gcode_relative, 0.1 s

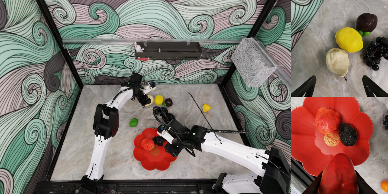R 186 -67 124, 22 26 -94, 76 -65 0, 52. L 542 54 95, 37 -45 -81, -87 -48 -13, 86. Camera -119 59 883, 64 0 -76, 0 -100 0

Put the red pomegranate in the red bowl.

T1 G91 G1 X0.3 Y0.1 Z0.4 A0.0 B0.0 C0.0 S12.1
T2 G91 G1 X0.0 Y0.0 Z0.0 A0.0 B0.0 C0.0 S86.1
